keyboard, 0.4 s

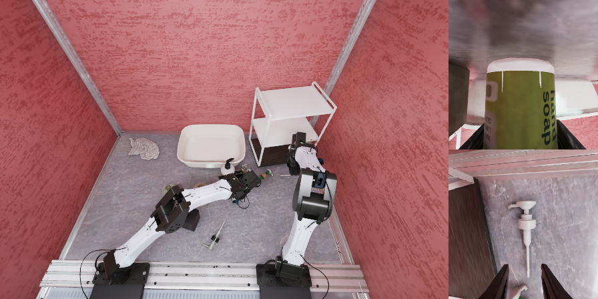R 346 816 542, 25 94 24, 4 24 -97, 36. L 14 831 525, -25 53 81, -95 1 -30, 66. Camera 898, 0 77 64, 100 0 0

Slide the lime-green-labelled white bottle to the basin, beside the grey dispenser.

R> f2 x1 L> x6
